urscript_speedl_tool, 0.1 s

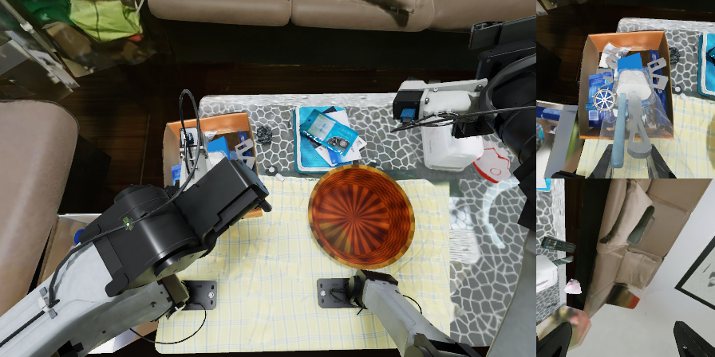R 281 270 264, 14 41 90, -30 -85 44, 92. L -111 449 150, -13 79 60, 99 5 16, 31. Camera 736, 1 94 34, 100 -1 0

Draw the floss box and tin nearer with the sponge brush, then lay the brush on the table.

speedl(in_tool([0.000, 0.000, 0.000, 0.00, 0.00, 0.00]), a=5) # right
rq_move(0) # right
speedl(in_tool([-0.073, 0.121, -0.032, -0.26, 0.14, 0.25]), a=5) # left
rq_move(181) # left
